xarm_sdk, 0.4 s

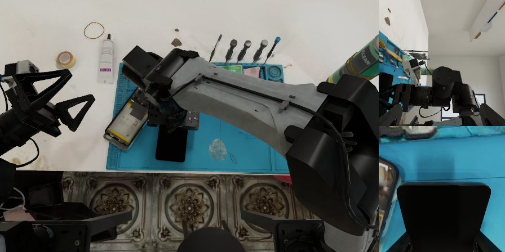R 274 20 26, 3 6 -100, -8 -99 -6, 68. L 283 187 194, 59 -81 0, 1 1 100, 93. Camera 93 -18 587, 29 0 -96, -1 -100 0
right.set_servo_cartesian([274.0, 19.8, 26.2, -176.6, -1.5, -4.9])
right.set_gripper_position(611)
left.set_servo_cartesian([282.6, 187.1, 194.1, 90.2, 0.9, 35.8])
left.set_gripper_position(840)

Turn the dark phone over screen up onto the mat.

right.set_servo_cartesian([266.3, 6.9, 16.3, -180.6, 0.3, -5.8])
right.set_gripper_position(505)
left.set_servo_cartesian([282.5, 187.0, 194.0, 90.2, 0.9, 35.8])
left.set_gripper_position(847)
